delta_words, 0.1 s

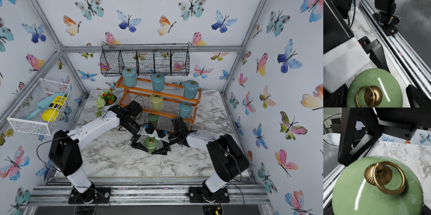R -49 730 330, -94 23 -25, -26 -2 97, 75. L -54 683 328, 69 62 -36, -45 -2 -89, 89. Camera 872, 0 78 63, 100 0 0

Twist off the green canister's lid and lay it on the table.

R right 1 down 7 tipnear 2 cw 1 tipright 2 close 41 L left 1 up 8 near 1 tipaway 0
